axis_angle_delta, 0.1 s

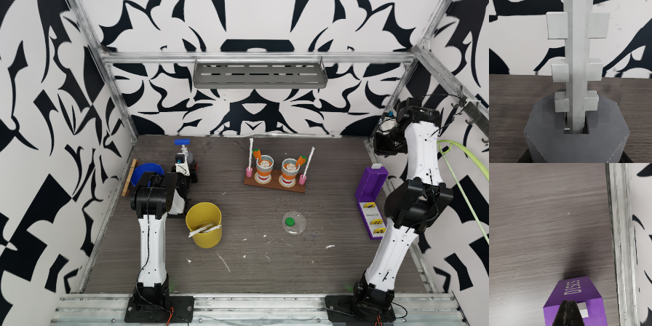R 454 -435 215, 34 -5 -94, -13 -99 0, 0. L 544 286 46, 100 -1 -9, -1 -100 3, 48. Camera -151 59 883, 64 -1 -77, -1 -100 1

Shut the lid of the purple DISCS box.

right position: 0.0 0.0 0.0; rotation: -0.33 -0.94 0.09 0.1
left position: -0.1 -0.3 -0.1; rotation: 0.58 0.02 -0.81 1.8; gripper: 0.5
